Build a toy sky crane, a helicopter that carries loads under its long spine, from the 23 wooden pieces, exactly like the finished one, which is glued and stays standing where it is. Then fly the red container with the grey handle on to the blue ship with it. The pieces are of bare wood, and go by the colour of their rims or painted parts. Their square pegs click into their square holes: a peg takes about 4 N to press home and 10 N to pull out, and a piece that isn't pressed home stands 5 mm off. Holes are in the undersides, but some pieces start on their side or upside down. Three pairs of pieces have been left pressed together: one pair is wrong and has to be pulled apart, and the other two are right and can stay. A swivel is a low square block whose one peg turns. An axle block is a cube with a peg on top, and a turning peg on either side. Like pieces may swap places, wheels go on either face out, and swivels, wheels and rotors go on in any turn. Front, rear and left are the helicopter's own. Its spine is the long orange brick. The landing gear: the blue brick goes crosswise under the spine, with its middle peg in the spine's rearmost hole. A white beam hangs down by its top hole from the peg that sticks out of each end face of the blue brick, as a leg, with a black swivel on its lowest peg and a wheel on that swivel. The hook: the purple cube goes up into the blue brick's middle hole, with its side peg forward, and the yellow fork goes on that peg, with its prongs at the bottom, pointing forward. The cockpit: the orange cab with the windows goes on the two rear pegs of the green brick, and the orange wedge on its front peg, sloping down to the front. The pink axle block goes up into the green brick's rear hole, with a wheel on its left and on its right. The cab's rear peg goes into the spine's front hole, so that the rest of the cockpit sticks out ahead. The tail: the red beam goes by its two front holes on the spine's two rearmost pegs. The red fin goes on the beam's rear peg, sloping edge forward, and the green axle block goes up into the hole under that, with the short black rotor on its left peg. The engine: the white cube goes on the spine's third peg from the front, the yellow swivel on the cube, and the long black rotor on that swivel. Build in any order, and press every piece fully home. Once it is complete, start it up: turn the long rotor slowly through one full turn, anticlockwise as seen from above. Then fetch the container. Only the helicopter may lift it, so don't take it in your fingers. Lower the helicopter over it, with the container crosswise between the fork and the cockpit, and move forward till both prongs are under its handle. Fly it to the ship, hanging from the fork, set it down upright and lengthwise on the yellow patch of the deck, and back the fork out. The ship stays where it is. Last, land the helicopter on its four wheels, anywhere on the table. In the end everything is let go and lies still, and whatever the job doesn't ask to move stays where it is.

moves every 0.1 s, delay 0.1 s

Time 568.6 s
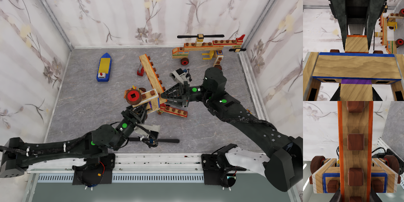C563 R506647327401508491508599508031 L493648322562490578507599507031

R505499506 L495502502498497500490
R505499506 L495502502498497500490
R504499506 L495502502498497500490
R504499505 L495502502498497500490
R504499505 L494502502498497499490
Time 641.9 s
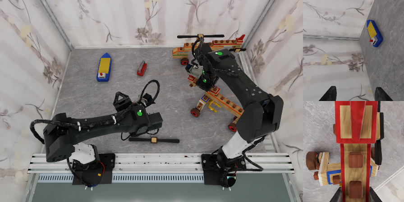C563 R562681361519596520562472574031 L462666340457525587523596484049

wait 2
R501503500
R503505500
R503507501
R503506502
R502506504
R501505504
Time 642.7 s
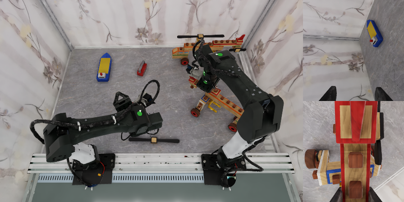C563 R563683360520596519561473574031 L462666340457525587523596484049

R500503504
R499502504
R499501504
R499500503
R499500503
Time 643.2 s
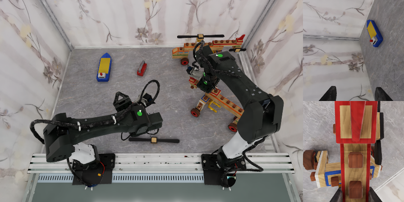C563 R563684361520596519561473574031 L462666340457525587523596484049

R499500503
R499500502
hold
hold
hold
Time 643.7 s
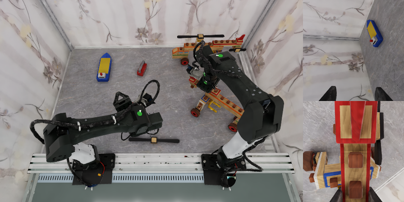C563 R563684361519596520561472574031 L462666340457525587523596484049

R501501500
R503501500
R504501500
R504500500
R504500500
R504500500
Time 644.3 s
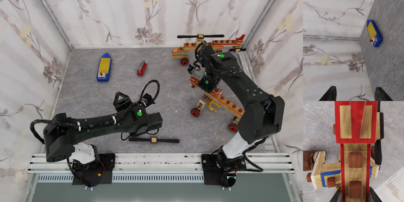C563 R565684361519596520562472574031 L462666340457525587523596484049

R504500500
R503501500
R503500501
R503500501
R503500501
R503500501
R503500500
hold
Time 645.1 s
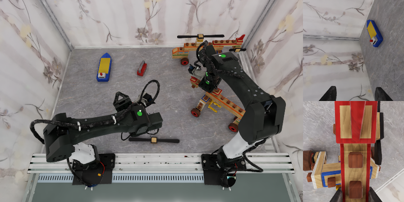C563 R565684361518596520562473574031 L462666340457525587523596484049

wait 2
R501501500
R501502500500501499490
R502503500
R502504500
R502504500
R501504501
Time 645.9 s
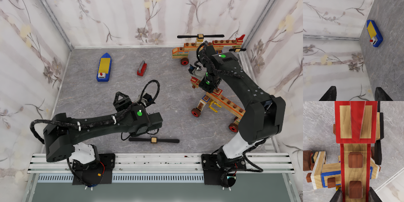C563 R566685361519596520562473574031 L462666340457525587523596484049

R499503501500501504490
R499503502500500507490
R499503502500500512490
R497503502500500516490
R495503501499499519490
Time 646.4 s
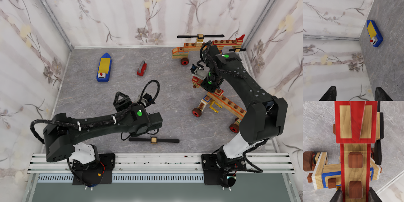C563 R568685361512597519565477573031 L462666340457525587523596484049

R493503502499498522490
R491503503500497524490
R490503503500497525490
R489509501499496518490
R489515499497496511490
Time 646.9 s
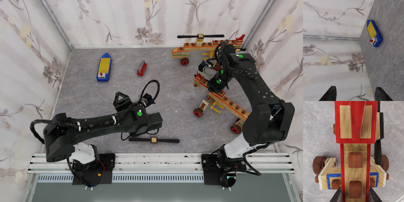C563 R569685361492598518570493571031 L462666340457525587523596484049

R490516498496496506490
R491518497495497505490
R491517497493497506490
R491517497492497507490
R491517497492497504490
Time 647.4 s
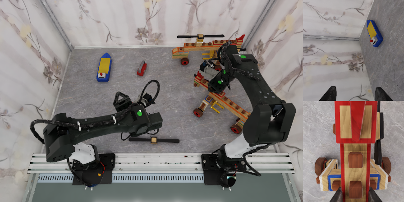C563 R569685361487597519570496571031 L462666340457525587523596484049

R491518497492497500490
R491517497495497499490
R493517497497497499490
R493516497498497502490
R493515497499497505490
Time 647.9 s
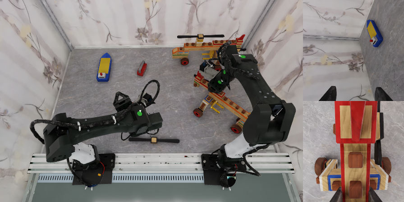C563 R569685361488597520570494571031 L462666340457525587523596484049

R493515497495498507490
R492516497492497508490
R491516496490497505490
R491517497488497502490
R491517496491497499490
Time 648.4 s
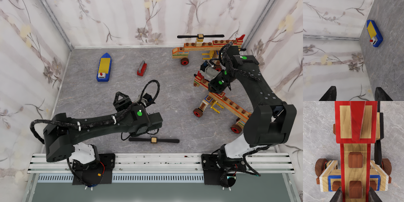C563 R569685361486597519570496571031 L462666340457525587523596484049

R492517497494498497490
R493516497498498499490
R493515496500498501490
R494515496498498505490
R493515496495498507490
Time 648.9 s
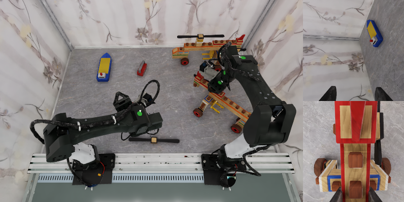C563 R569686361487597521569493572031 L462666340457525587523596484049

R493515497491498506490
R492516497489498505490
R491516496491498503490
R491516496494498502490
R490508500498498503490
